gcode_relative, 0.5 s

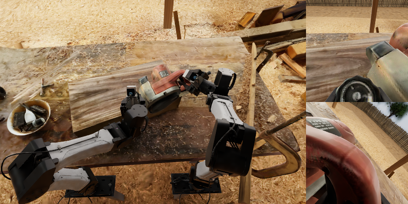R 419 -205 226, 72 67 -21, 66 -54 53, 58. L 325 29 211, 97 4 -22, 4 -100 -2, 50. Camera -101 -49 826, 54 -1 -84, -3 -100 -1

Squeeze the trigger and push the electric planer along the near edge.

T1 G91 G1 X6.5 Y-17.7 Z1.0 A-1.5 B-0.6 C-4.2 S53.4
T2 G91 G1 X-0.1 Y-20.4 Z7.3 A-2.9 B-0.5 C-4.4 S7.7
